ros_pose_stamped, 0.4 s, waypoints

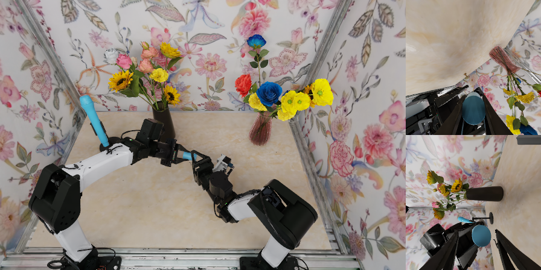R 341 -46 166, 87 49 -2, -2 -1 -100, 65. L 357 -15 162, 21 -78 -59, 80 -21 56, 28. Camera -136 -82 870, 65 1 -76, 0 -100 0
right_pose: {position: {x: 0.3415, y: -0.0463, z: 0.1665}, orientation: {x: -0.616, y: 0.360, z: -0.353, w: 0.605}}
right_gripper: {position: 0.0653}
left_pose: {position: {x: 0.3568, y: -0.0146, z: 0.1615}, orientation: {x: 0.768, y: 0.451, z: -0.123, w: 0.437}}
left_gripper: {position: 0.0283}

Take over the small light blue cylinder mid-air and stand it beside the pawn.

right_pose: {position: {x: 0.3498, y: -0.0383, z: 0.1619}, orientation: {x: -0.620, y: 0.359, z: -0.350, w: 0.603}}
right_gripper: {position: 0.0647}
left_pose: {position: {x: 0.3565, y: -0.0144, z: 0.1618}, orientation: {x: 0.768, y: 0.451, z: -0.123, w: 0.437}}
left_gripper: {position: 0.0000}
